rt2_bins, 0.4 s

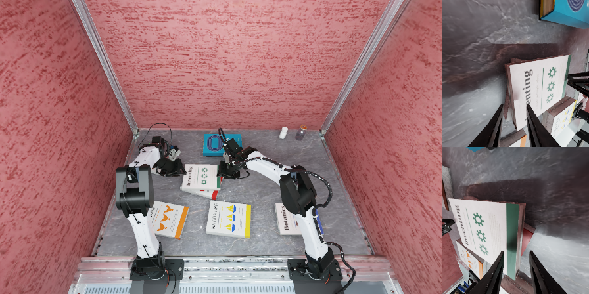R 391 55 54, 11 46 -88, 3 -89 -46, 38. L 401 252 62, 13 -49 -86, -9 -87 48, 35. Camera -139 71 925, 63 -1 -77, 0 -100 1

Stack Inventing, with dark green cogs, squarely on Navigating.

0 128 128 128 128 128 128 152 127 128 127 128 128 128 160
